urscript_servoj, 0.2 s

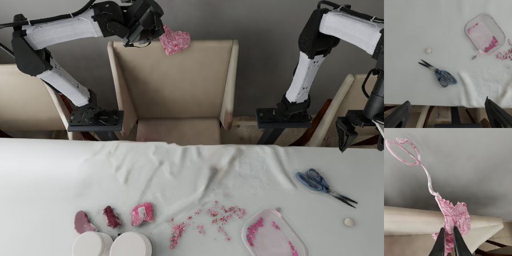R joints 105 78 79 -49 -43 -71, -202 -104 293, -79 29 -54, 0 88 48, 9. L joints 12 77 99 -84 7 12, 278 441 312, 50 0 -87, -2 -100 -1, 92. Camera 499 1 842, -47 1 -88, 2 100 0
servoj([1.8406, 1.3576, 1.3735, -0.8578, -0.7481, -1.2437]) # right
rq_move(229) # right
servoj([0.2106, 1.3442, 1.7341, -1.4590, 0.1175, 0.2119]) # left
rq_move(0) # left

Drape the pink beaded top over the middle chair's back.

servoj([1.9329, 1.3967, 1.3911, -0.9831, -0.6710, -1.3136]) # right
rq_move(255) # right
